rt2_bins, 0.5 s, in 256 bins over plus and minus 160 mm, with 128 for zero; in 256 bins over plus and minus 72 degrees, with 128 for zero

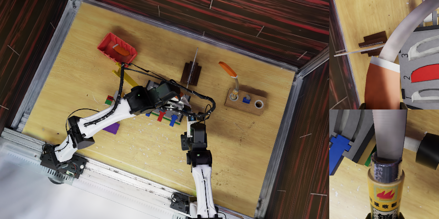R 282 -185 120, 44 23 -87, 44 -90 -2, 23. L 387 -61 247, 49 -25 -83, -83 17 -54, 31. Camera 69 -144 1469, 20 7 -98, 33 -94 0

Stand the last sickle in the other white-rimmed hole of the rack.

0 127 125 125 127 130 126 255 131 136 130 128 127 131 255
